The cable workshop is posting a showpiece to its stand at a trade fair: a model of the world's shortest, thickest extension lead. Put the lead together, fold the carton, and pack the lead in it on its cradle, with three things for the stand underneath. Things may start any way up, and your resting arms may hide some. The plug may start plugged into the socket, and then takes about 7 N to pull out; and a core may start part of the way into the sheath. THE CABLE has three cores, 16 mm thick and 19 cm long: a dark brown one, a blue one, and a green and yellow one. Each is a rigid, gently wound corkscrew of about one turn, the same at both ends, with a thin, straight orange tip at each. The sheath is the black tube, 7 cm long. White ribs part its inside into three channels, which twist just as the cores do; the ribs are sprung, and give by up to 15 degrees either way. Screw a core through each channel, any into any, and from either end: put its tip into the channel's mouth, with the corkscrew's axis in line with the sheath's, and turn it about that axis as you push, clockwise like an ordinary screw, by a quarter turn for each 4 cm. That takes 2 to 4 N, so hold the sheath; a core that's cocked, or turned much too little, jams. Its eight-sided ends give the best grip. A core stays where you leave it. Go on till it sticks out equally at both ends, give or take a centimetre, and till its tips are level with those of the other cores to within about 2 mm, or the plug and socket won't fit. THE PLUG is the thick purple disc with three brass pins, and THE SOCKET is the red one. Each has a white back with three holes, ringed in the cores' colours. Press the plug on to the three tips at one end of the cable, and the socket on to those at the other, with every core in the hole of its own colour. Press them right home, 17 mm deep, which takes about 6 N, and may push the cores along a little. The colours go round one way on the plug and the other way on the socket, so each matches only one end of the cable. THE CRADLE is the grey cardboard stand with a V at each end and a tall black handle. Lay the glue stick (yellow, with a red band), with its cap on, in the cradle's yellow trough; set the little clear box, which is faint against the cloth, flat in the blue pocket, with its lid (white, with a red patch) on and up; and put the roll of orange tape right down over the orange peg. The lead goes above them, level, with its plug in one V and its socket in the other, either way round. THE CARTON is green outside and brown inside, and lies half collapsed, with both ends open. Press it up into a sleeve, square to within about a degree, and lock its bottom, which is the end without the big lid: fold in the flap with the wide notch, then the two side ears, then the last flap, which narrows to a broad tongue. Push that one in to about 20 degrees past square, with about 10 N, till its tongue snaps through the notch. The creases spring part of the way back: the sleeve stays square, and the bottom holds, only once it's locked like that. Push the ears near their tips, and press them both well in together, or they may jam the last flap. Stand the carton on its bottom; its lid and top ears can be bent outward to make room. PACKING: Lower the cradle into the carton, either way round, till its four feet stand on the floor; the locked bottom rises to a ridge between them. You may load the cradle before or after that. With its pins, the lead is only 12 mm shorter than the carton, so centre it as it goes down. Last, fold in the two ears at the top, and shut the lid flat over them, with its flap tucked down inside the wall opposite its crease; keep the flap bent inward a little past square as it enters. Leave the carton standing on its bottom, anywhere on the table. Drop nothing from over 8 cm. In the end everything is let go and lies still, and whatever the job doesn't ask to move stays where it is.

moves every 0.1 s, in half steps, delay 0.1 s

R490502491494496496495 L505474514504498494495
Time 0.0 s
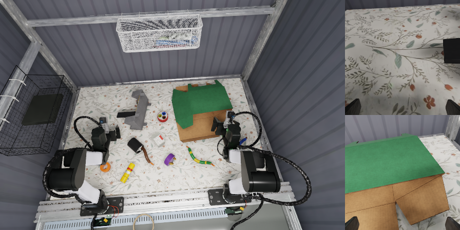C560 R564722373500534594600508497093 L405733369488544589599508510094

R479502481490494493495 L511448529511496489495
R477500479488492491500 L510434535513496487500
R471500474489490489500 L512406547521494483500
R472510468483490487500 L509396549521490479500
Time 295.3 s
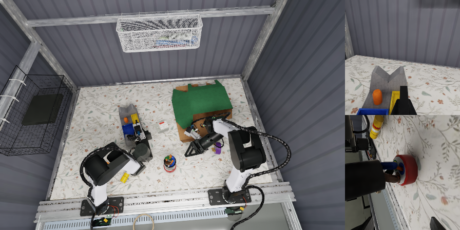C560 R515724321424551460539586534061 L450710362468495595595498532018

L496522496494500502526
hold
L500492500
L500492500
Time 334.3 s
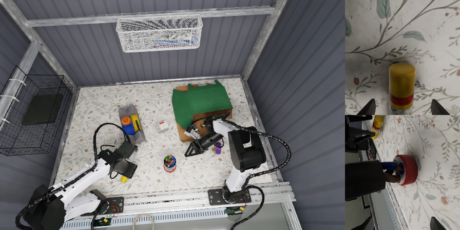C560 R515724321424551460539586534061 L440737307507599510591498458061

L492528498
L494526498
L494526498
L492524496
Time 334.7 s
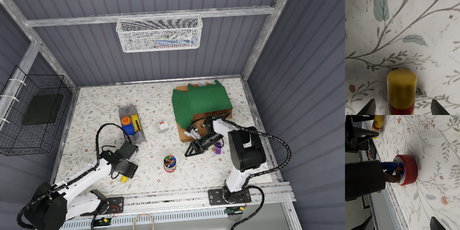C560 R515724321424551460539586534061 L441740308507599510591498458061

L490518493
L492510494
L492506494
L492506494
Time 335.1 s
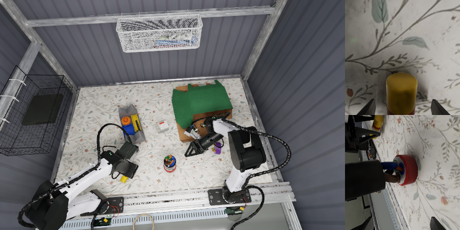C560 R515724321424551460539586534061 L441741308507599510591498458061

L492506494
L492506494
L492506494
L492506494
L492506494
L492506494
L494504496
L496502496
L496502496
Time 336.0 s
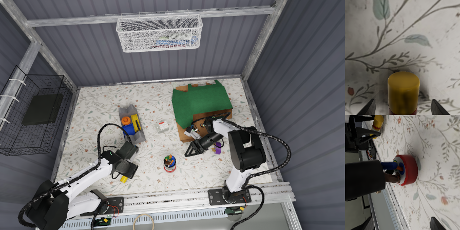C560 R515724321424551460539586534061 L440741308505599509591499458061

L496502496
L498502498
L498502498
hold
hold
hold
L498502498
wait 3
L498502498502500500495
L498502498502500500495
L498502498500500500494
L502498500502500498494
L502498502502500498494
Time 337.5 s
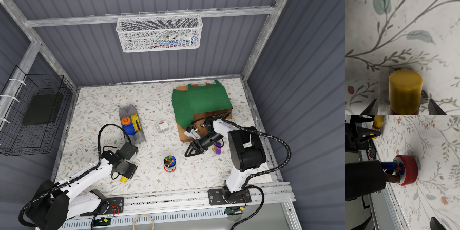C560 R515724321424551460539586534061 L439742307504600509591500458053

L502498502502500498494
L502498502502500498494
L502498500502500498494
L502498500502500498494
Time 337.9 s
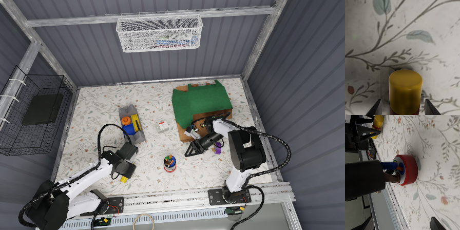C560 R515724321424551460539586534061 L439742307504600509591500458044

L502498502502500498494
L502498502502498498494
L502498502502500498494
L502498500502500498494
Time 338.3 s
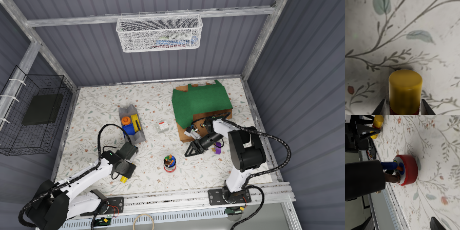C560 R515724321424551460539586534061 L439742307504600509591500458036

L502498502502500498494
L502498502502500498494
L502498502502500498494
L502498500502500498494
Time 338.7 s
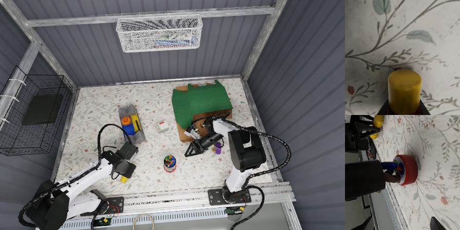C560 R515724321424551460539586534061 L439742307504600509591500457029

L502498500502500498494
L502498502502500498495
L502498502502498498495
L502498500502498498507
hold
